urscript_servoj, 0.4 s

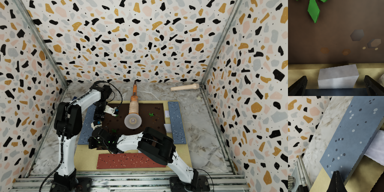R joints 67 127 79 16 -2 49, 224 247 73, 29 80 -52, 46 -60 -66, 0. L joints -17 129 103 -69 -12 74, 409 218 47, 0 22 -97, -100 2 1, 94. Camera -125 -61 897, 64 -2 -77, -2 -100 1
servoj([1.1670, 2.2168, 1.3870, 0.2822, -0.0384, 0.8573]) # right
rq_move(255) # right
servoj([-0.2980, 2.2429, 1.8055, -1.1979, -0.2156, 1.2838]) # left
rq_move(0) # left

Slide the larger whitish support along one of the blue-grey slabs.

servoj([1.1684, 2.2224, 1.3784, 0.2772, -0.0333, 0.8599]) # right
servoj([-0.2976, 2.2432, 1.7968, -1.1915, -0.2155, 1.2820]) # left
rq_move(23) # left
